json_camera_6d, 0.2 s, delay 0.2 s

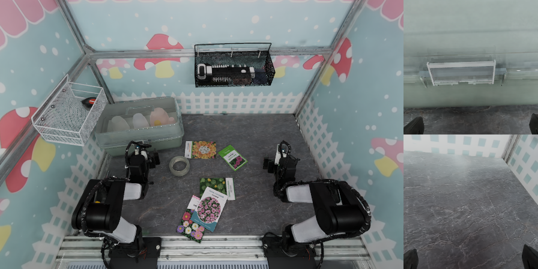R 375 112 927, 23 -47 85, 97 4 -24, 96. L -280 88 925, -16 -53 83, 99 -12 12, 96. Camera 881, 0 -63 -78
{"right": {"position": [0.375, 0.112, 0.927], "rotation": [-0.082, -0.880, -0.468, 0.970, 0.037, -0.239], "gripper": 0.096}, "left": {"position": [-0.280, 0.088, 0.925], "rotation": [-0.037, -0.838, -0.545, 0.986, -0.121, 0.118], "gripper": 0.096}}

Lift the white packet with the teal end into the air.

{"right": {"position": [0.347, 0.154, 0.916], "rotation": [-0.296, -0.903, -0.312, 0.946, -0.232, -0.227], "gripper": 0.035}, "left": {"position": [-0.280, 0.088, 0.925], "rotation": [-0.037, -0.838, -0.545, 0.986, -0.121, 0.118], "gripper": 0.096}}
